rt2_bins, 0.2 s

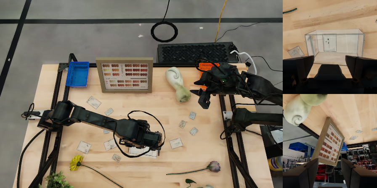R 109 -225 251, 32 67 -67, -90 43 0, 36. L -109 -6 107, 1 -21 -98, 17 96 -20, 63. Camera -275 -10 1047, 40 2 -91, 1 -100 -1

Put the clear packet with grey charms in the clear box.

0 128 128 128 128 128 128 140 129 137 131 125 121 120 51
